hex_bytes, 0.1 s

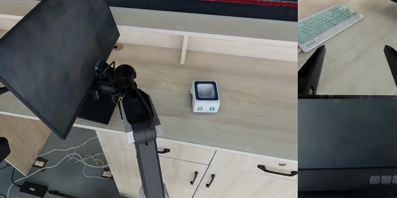R -245 548 545, -97 -5 25, 25 -3 97, 46. L -547 590 584, 81 19 56, 57 -1 -82, 80. Camera 690, -1 77 64, 100 1 0

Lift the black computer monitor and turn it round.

7B67BF8088877F0809FF280284D8157C28088083D1
